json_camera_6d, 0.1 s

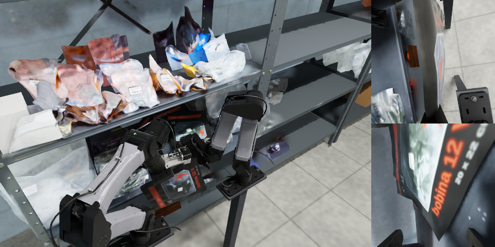R -2 101 1204, -35 -19 92, 23 93 28, 72. L -65 185 899, 28 56 78, 38 68 -62, 3. Camera 856, 0 -79 -61
{"right": {"position": [-0.002, 0.101, 1.204], "rotation": [0.908, -0.307, 0.286, 0.227, 0.933, 0.280], "gripper": 0.072}, "left": {"position": [-0.065, 0.185, 0.899], "rotation": [0.881, -0.472, 0.024, 0.382, 0.683, -0.623], "gripper": 0.003}}

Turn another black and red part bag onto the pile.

{"right": {"position": [-0.012, 0.093, 1.208], "rotation": [0.894, -0.330, 0.302, 0.244, 0.926, 0.289], "gripper": 0.072}, "left": {"position": [-0.065, 0.185, 0.899], "rotation": [0.881, -0.472, 0.024, 0.382, 0.683, -0.623], "gripper": 0.000}}
